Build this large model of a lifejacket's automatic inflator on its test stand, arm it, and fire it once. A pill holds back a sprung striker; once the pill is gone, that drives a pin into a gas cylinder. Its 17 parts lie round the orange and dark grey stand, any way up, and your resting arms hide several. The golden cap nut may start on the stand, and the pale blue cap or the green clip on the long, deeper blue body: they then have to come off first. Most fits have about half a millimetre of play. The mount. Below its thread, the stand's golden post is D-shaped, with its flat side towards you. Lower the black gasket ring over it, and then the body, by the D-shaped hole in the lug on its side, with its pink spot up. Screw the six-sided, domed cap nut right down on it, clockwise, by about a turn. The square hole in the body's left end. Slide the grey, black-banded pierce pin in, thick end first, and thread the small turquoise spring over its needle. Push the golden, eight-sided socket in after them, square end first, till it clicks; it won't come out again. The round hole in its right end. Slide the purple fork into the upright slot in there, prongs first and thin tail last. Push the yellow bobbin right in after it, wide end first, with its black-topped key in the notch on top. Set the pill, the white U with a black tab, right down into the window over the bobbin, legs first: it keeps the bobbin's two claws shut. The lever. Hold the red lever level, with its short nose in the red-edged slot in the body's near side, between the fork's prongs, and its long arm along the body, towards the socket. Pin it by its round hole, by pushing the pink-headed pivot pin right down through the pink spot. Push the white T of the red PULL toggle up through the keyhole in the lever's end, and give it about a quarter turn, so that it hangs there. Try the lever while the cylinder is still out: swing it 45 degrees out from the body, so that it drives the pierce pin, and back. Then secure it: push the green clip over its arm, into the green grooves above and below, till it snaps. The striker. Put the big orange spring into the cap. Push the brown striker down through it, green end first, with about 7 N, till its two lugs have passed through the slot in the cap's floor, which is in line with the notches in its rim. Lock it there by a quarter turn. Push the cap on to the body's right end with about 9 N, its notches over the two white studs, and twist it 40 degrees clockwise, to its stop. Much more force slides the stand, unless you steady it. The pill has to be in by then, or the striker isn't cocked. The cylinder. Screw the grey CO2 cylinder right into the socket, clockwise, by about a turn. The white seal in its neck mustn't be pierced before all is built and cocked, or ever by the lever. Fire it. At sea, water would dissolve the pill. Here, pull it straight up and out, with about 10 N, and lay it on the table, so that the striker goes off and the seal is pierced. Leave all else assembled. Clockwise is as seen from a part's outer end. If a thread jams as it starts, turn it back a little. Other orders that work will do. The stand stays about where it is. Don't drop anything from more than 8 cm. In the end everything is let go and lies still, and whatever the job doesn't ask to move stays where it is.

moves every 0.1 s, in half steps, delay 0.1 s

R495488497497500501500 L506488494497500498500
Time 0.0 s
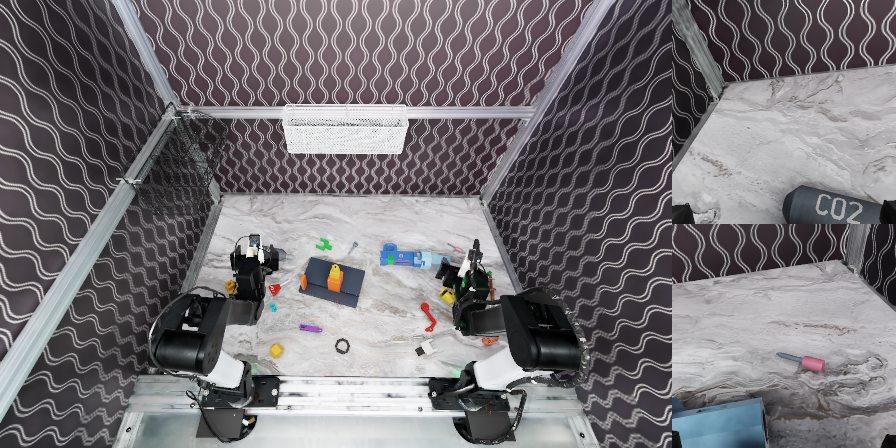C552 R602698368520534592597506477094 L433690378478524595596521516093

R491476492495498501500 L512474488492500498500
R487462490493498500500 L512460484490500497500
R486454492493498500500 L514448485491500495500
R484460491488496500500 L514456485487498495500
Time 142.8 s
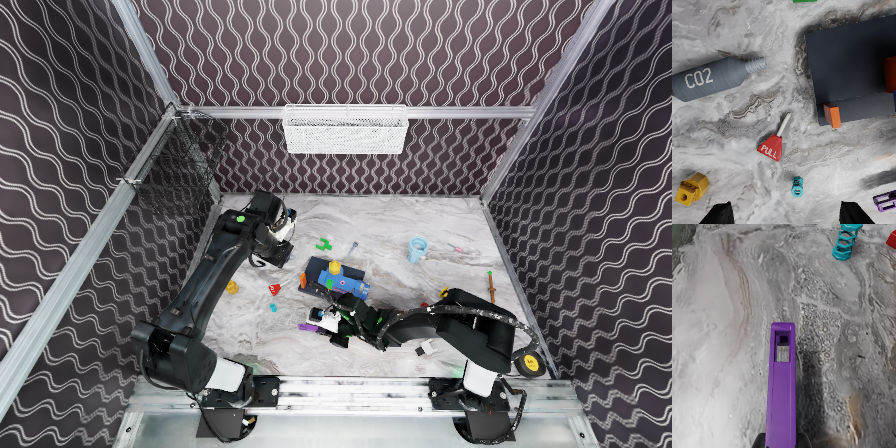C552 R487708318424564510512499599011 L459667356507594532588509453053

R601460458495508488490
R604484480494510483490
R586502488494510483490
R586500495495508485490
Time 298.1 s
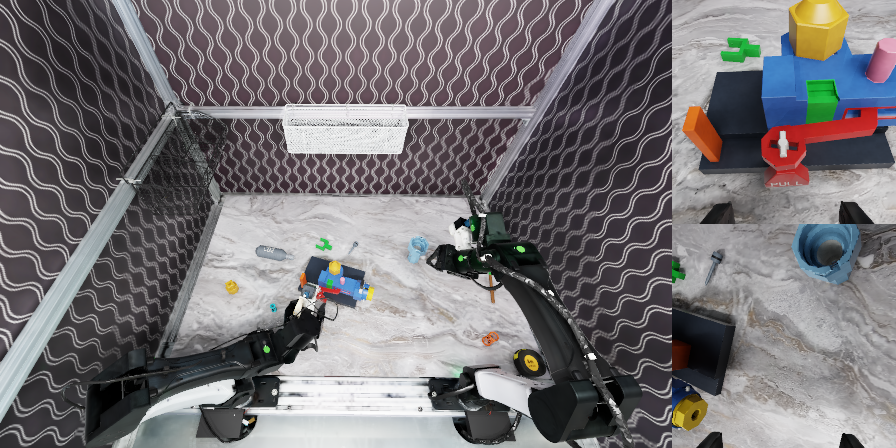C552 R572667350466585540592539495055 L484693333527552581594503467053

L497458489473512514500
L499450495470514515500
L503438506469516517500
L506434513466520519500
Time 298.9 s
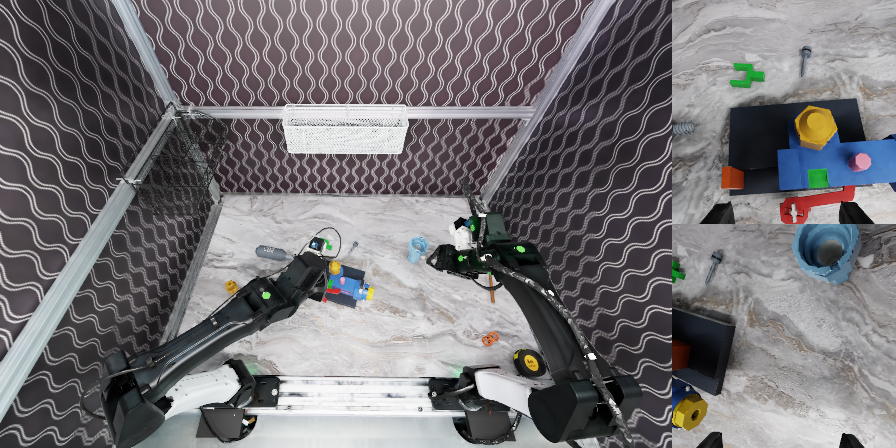C552 R572667350466585540592539495055 L488668348523572566593505462053

L537498531467526513500
L541506533471522511500
L544514540474520508500
L537518528478516506500
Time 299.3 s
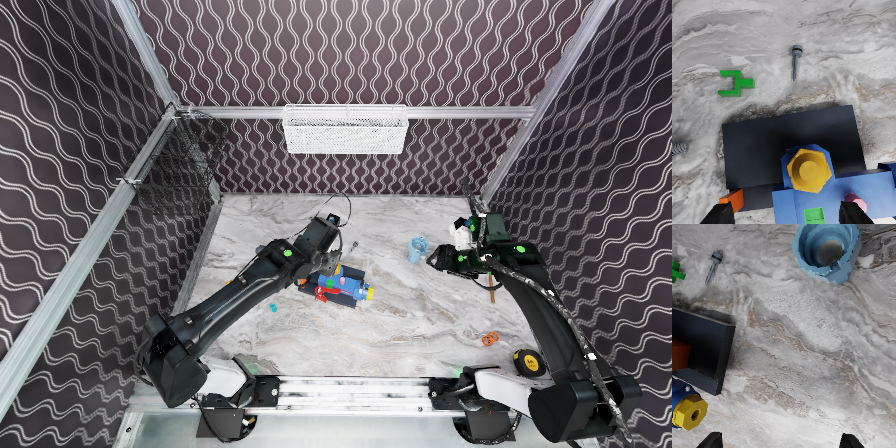C552 R572667350466585540592539495055 L494667356522580556590506456053

L535530532480514507495
L535534535481514505495
L540538547482514503500
L537552547482512503500
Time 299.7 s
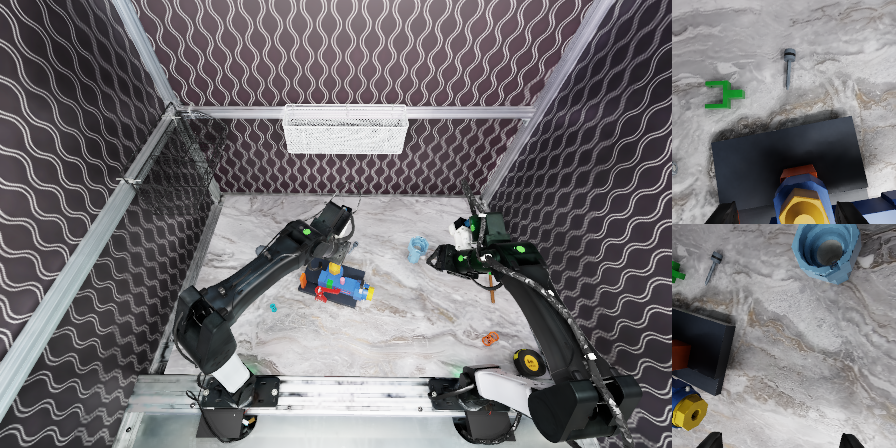C552 R572667350466585540592539495055 L500672365520585549588507452049

L533560543482512503500
L530560541483512502500
L529564538484512500493
L526566539484510500493
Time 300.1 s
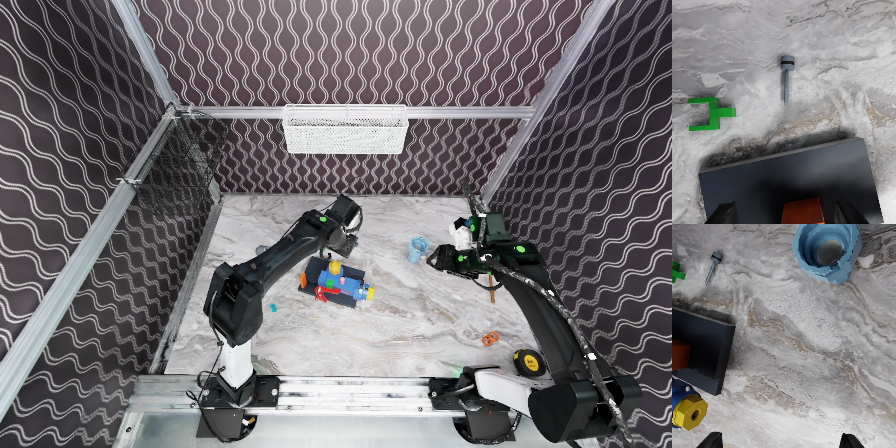C552 R572667350466585540592539495055 L504683376517590541586507449046

L527568537485510498500
L527568537486510496500
L524564530489510496500
L522556527491510495500
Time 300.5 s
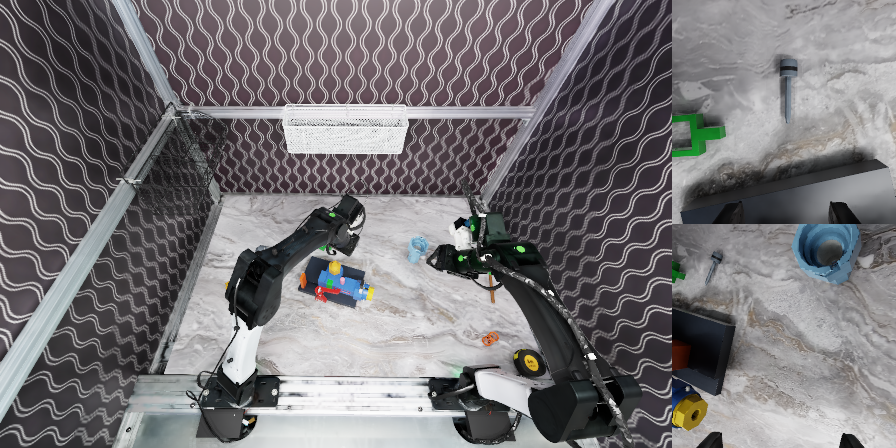C552 R572667350466585540592539495055 L507696382515593534585506447043

L520544521492508493500
L518526513495508492500
L516520512495506492493
L514518508495506492493
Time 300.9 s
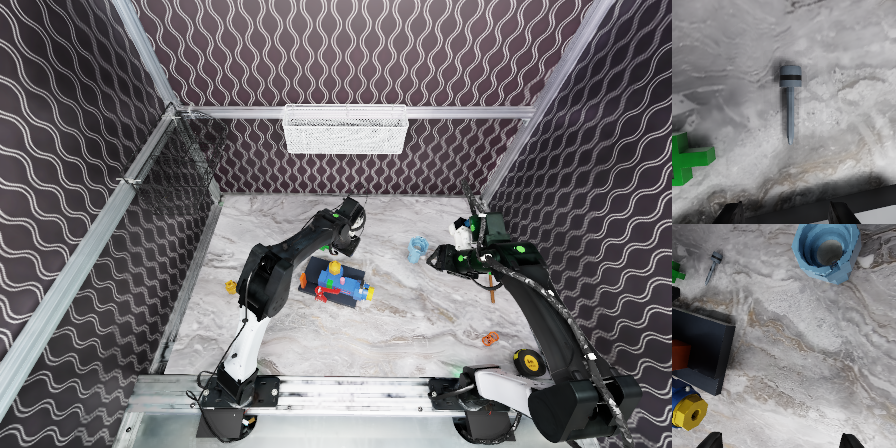C552 R572667350466585540592539495055 L508702385515594532584505446040

L514522508495506492500
L511524504494506494500
L511522504494506494500
L512520503494506494500
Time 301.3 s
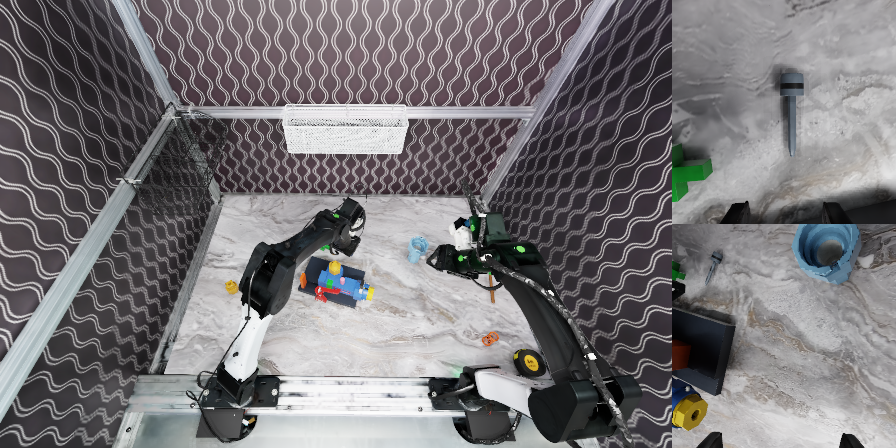C552 R572667350466585540592539495055 L508705386515594531584505446036

L511518504494504494500
L511516504494504494500
L511512502494504494500
L510508499495504492500
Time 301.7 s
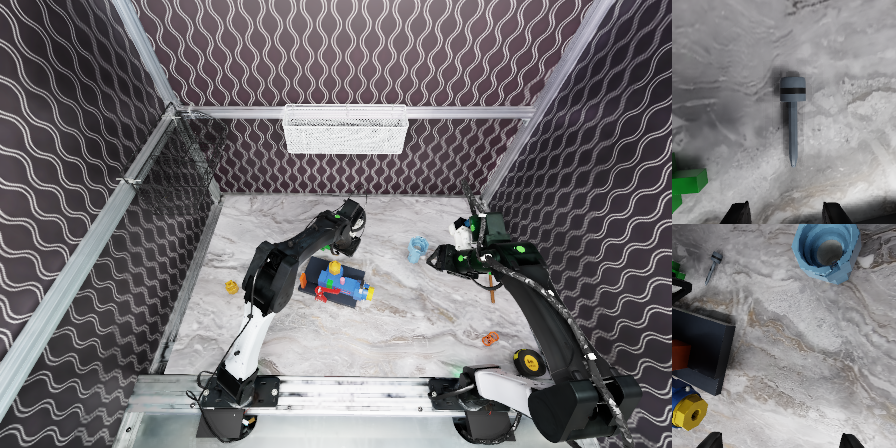C552 R572667350466585540592539495055 L508708388515594531584504445036

L509504496495504492500
L509504496495504492500
L508504495494504494500
L508504495494504494500
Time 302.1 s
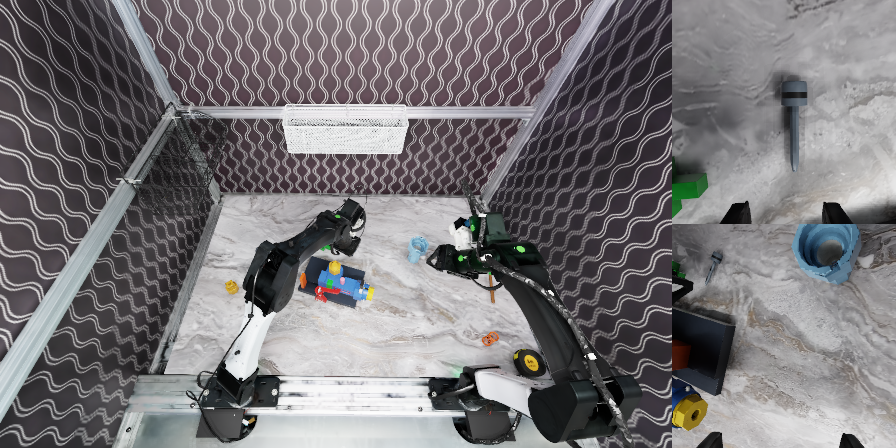C552 R572667350466585540592539495055 L509708388516594531584504445036

L506504494496504495500
L505504496
L504502498
hold
